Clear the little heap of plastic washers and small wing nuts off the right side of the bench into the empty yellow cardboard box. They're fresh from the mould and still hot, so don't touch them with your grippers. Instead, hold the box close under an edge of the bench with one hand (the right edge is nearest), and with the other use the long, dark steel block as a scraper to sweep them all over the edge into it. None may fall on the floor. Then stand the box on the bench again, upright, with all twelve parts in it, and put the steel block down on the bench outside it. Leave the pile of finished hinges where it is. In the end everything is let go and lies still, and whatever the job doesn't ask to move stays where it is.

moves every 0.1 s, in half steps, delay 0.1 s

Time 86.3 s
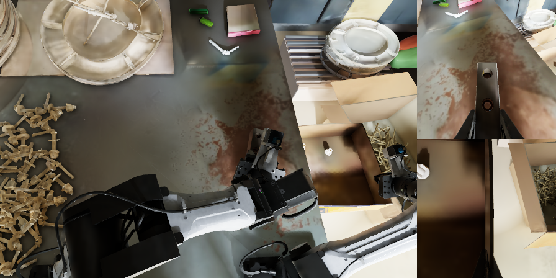C565 R650701319498587549599496511003 L541658318509557582598509482029

L448484494496498487490
L431492490496498489490
L448492494496498489490
L462494496496500489490
L473494495495502487490
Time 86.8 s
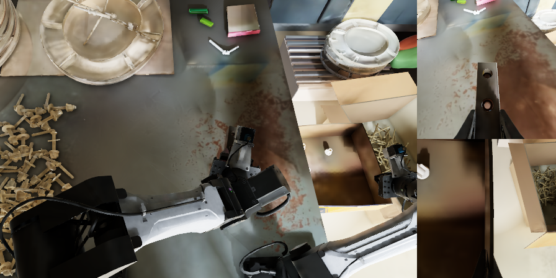C565 R650701319498587549599496511003 L527656318506557582599509487029

L473496491494504489490
L473496491494504491490
L483496495496504491490
L489500492496504491490
L497502493496506491490
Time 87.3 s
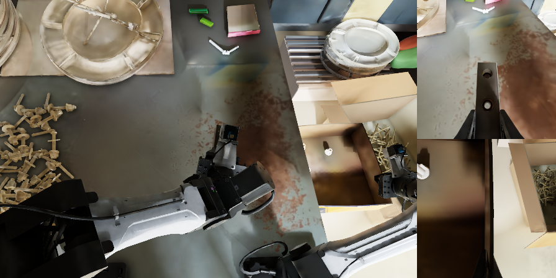C565 R650701319498587549599496511003 L519656317504558582599507490029

L499502494496506491490
L499500494496506491490
L497500493496506491490
L495498493495506493490
L499500494497506493490
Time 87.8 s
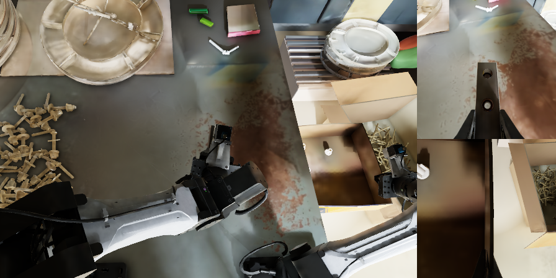C565 R650701319498587549599496511003 L517656317504558581599506490029

L503500495497506493490
L507502495497506493490
L509502496497506493490
L511502496497506493490
L511502496497506493490
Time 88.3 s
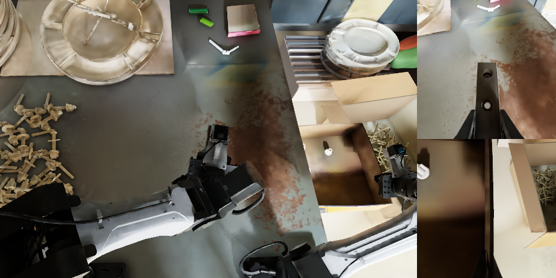C565 R650701319498587549599496511003 L515656317504558581599506490029

L511500496497506493490
L509500498497504495490
L506498499
hold
hold
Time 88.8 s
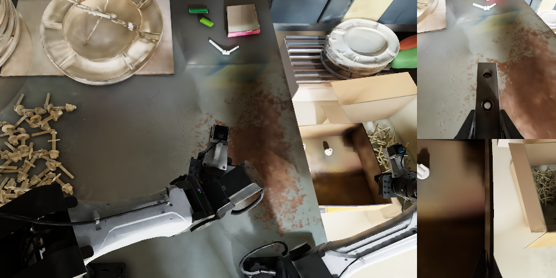C565 R650701319498587549599496511003 L517656316508559580599503488029

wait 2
R514500503 L498498500
R526500503 L496498501
R551500508 L489498502500496500490
R566506507 L484500501
R559494502 L473502501500492500490
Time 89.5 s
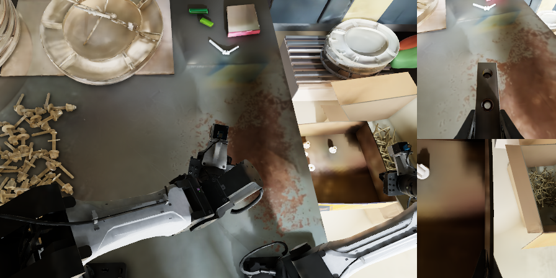C565 R655699321499587550599495511003 L516655317508559580599503488029

R542480496 L465506499500490502490
R513452495499498506498 L459508500500488502490
R496434497499496506498 L457508500500488502490
R488424498499496506498 L455508499500488502490
R494398501 L453506501499486504490
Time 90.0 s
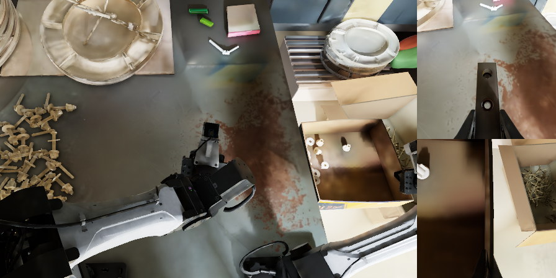C565 R662695321498587549599497510003 L512655317506559580600502492029

R507370505503496495498 L453506501499486504490
R511358508506496491498 L451508500499484504490
R507386505504496493498 L456510497499488506490
R499394504 L453512499498486508490
R496400499 L451510498498486508490
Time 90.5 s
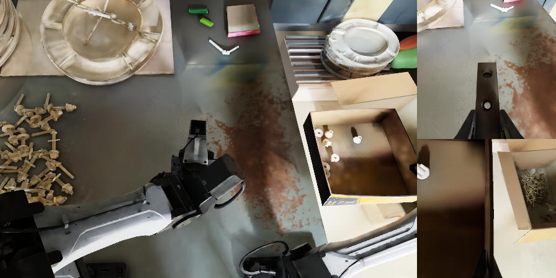C565 R663678321499587549599496510003 L506655318502560580600500498029

R494390499 L445510499498484508490
R496398499 L451510498498486508490
R488390500503498495498 L443510499498484508490
R478390498 L435512499498482508490
R480410498 L442512496498484508490
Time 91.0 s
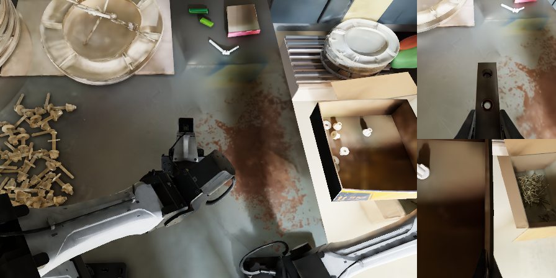C565 R663665321497587548599497510003 L499655319498560580600499504029

R460428498 L442512496498482508490
R435448499 L444512497498484508490
R427462500 L444512497498484510490
R423468507503498495498 L442510496498484510490
R429472510504500491498 L445510497498484510490
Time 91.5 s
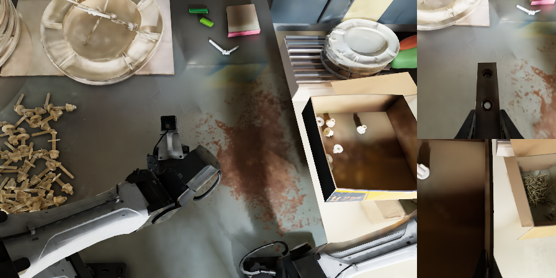C565 R651657319495588548599500511003 L491655320492560579599498512029

R421478507504502491498 L444512497498484510490
R444478507504502491498 L450512496498486510490
R447476508504502489498 L450514494496486509490
R448480506504502489498 L450514494496486509490
R428486502502502490498 L446516493496484509490
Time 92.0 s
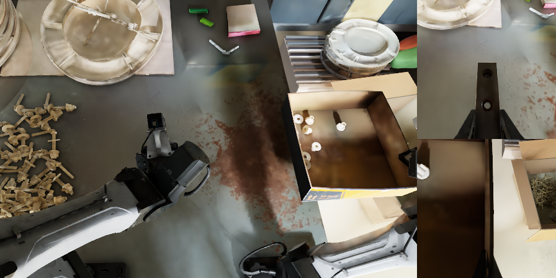C565 R634656319494587549599500512003 L484655321486561578598498519029

R444484505502502490498 L454516493496488509490
R448482506502504488498 L457520491496488509490
R446486504502504488498 L457522491496488509490
R431490500502504490498 L453524493496488509490
R447488502502504490498 L460520494496490507490
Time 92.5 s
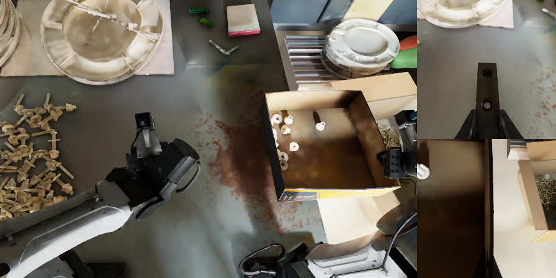C565 R620656318494587549599500513003 L478657321482561577597499524029

R450486504502504490498 L466520495499492506490
R448488504502506488498 L474522499499494504490
R430492502502506490498 L474526499499494504490
R446490504502506490498 L478524498499496506490
R452488505504506491498 L482528498
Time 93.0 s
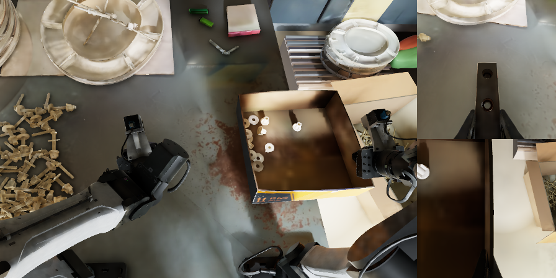C565 R604656318493587548599500514003 L472659320477561576596500529029

R450492504504508491498 L486532497
R432496503502506490498 L484538499
R448492504504506491498 L488534498
R454490507504508491498 L490538498495500505490
R452494507506512491498 L493540496495500505490
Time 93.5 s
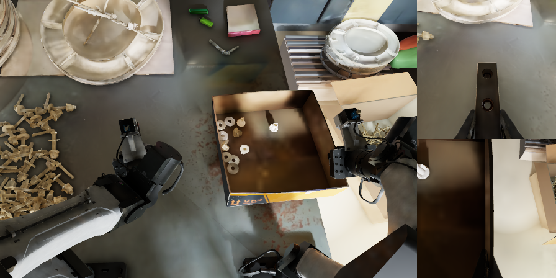C565 R589656317493588547599500515003 L470662321477560577596499530029

R438496506506510491498 L491546496495500505490
R456492506506510491498 L489542494493500505490
R475504511508512491498 L491540496493500505490
R487516514508512491498 L493536496495500503490
R485524511506510491498 L495536497495502503490
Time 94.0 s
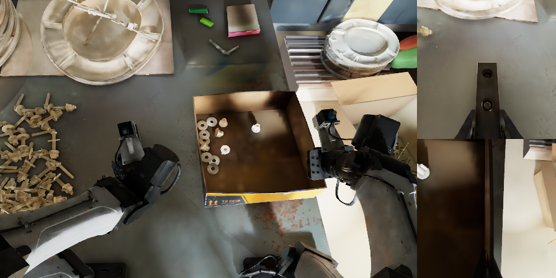C565 R576658316493588546599500515003 L468666321476560576595499530029

R495520515510508490498 L493538493495502505490
R509510524515508489498 L495536493493502505490
R517506528517508487498 L497534495493500505490
R518502530517506487498 L497532495495500505490
R517498528515504489498 L497528495495500505490
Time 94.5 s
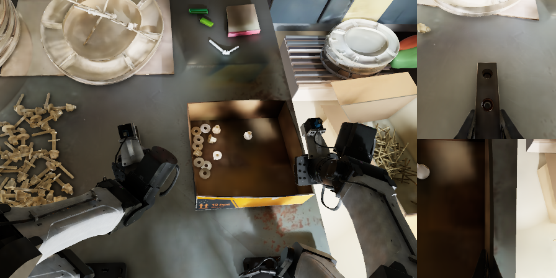C565 R572665314494589544599500512003 L468668321477560577595499530029

R515500525512504490498 L495528493495500505490
R514504523510502490498 L495526493493500505490
R512510521510502492498 L493528493493500505490
R511512518508502491498 L494530491493500507490
R511510515506502491498 L494528491493500507490
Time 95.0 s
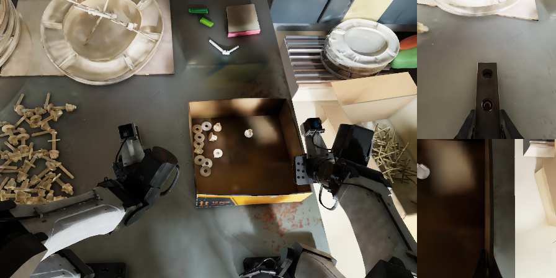C565 R573666316496588548599499512003 L468669321477559577595498530029

R510506510504502493498 L494528491493500507490
R509504508504502493498 L494526491493500507490
R509504506504502493498 L494526491493500507490
R509504506504502493498 L494524491493500505490
R509502506502502492498 L495514493
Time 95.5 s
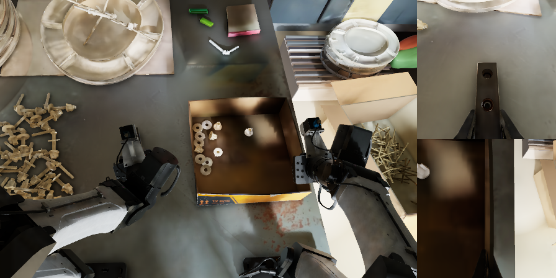C565 R573667317496587549599498512003 L468671321476560576595500530029

R509502506502502492498 L495512493
R507502504501502494498 L496512491
R510500502 L496512491
R508500502 L496512491495500503490
R508500502 L494512491495500503490
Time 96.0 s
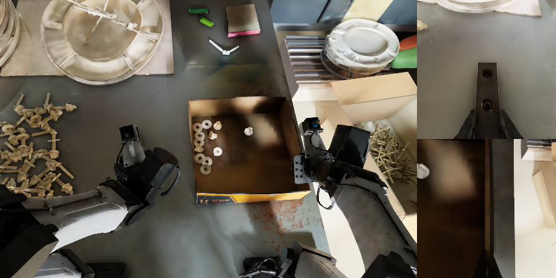C565 R573667317497587550599497512003 L468671321476560577595499530029

R508500502 L494512491495500503490
R506500499 L494512491495500503490
R506500499 L496510491493500503490
R504500499 L496510491493500503490
R504500499 L496510491493500503490
R504500499 L496510491493500503490
R504500499 L495510493493500503490
R504500499 L495510493493500503490
L495510493493502503490
L498510491493502505490
L498510491493502505490
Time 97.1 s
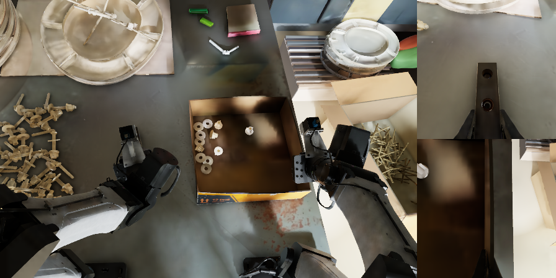C565 R574667318498587550599496511003 L468671321476559577595499530029

R502500498500502500538 L497510493495502503527
R502500498500502500538 L497508493495502503527
R498500502500500502526 L498504498498502500518
R487498504503496507500 L509488508505502495500
R487498504503496507500 L512484513507502493500
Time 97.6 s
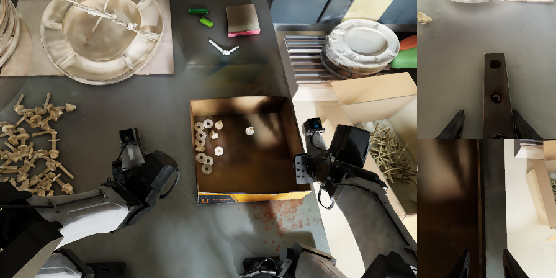C565 R576668317503587549599492509039 L466674319473563573595505530055

R487498504503496507500 L512486513507502493500
R487498504503496507500 L512486513507502493500
R492486500501498506500 L510476510507502493500
R494474499 L509468506505502495500
R497438493 L504444499
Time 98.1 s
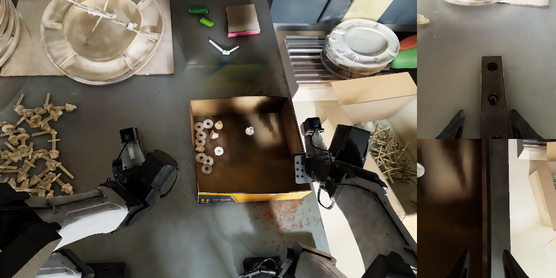C565 R574667317499587549599495511039 L467672320475562575595503530055

R499402494 L500428492
R501368484502500498522 L489404484492500500516
R499360465498500500522 L479390473484498501516
R497378444491498502538 L469404463473500501527
R493396433487498504526 L458426455465500503519
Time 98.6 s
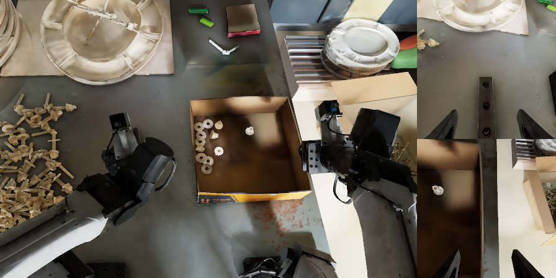C565 R575645318501584555599493510066 L468652320479559578596495529074

R490430439485498505523 L458466453464500507516
R488454449485498505509 L468488457466502507506
R489480461487498504506 L480504465474502507500
R493490472491498502500 L488506477483502505500
R495492483494498501500 L495500487489502504500
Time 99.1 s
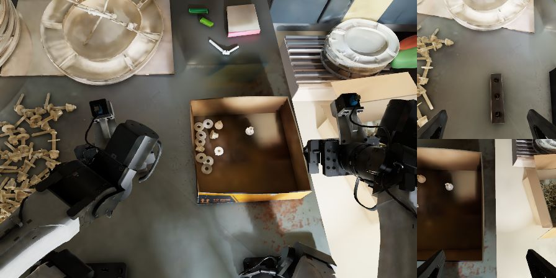C565 R575633311499586551599495510094 L462644315479569569595499530094

R498488489 L497494495
R499486494 L498492498
R499486496 L498490500
R500488498 L498492502
R500494498 L498496502
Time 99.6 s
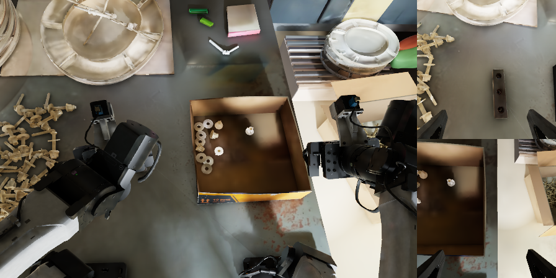C565 R574633309499587549599495511094 L462644314478571567596501529094

hold
hold
hold
hold
hold
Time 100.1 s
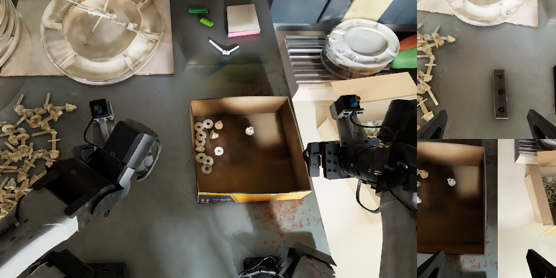C565 R574632309499587549599495511094 L462643314478572566596502530094

hold
hold
hold
hold
hold
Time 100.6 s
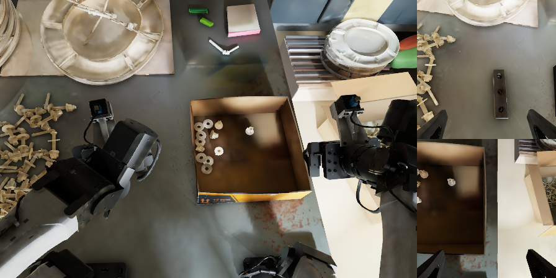C565 R574632309499587549599495511094 L462643314478572566596502530094

hold
hold
hold
hold
hold
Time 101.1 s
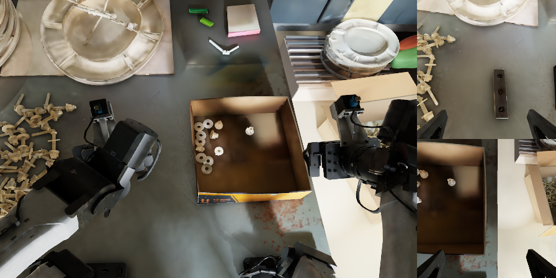C565 R574632309499587549599495511094 L462644314478572566596502530094

done
